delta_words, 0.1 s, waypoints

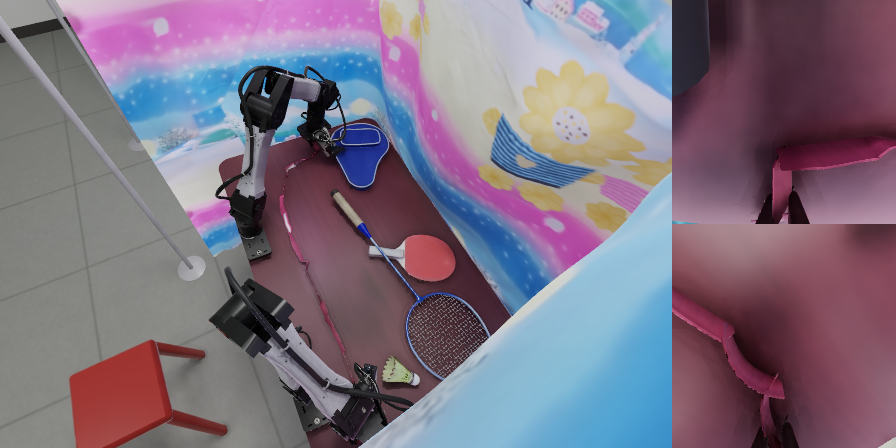R 61 938 53, 17 99 0, 95 -16 -26, 6. L -82 940 928, -12 98 13, -76 -1 -65, 6. Camera 956, 0 85 53, 100 0 0

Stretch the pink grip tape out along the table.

R away 1 tipaway 1 tipleft 1 close 6 L left 3 tipleft 1 close 1
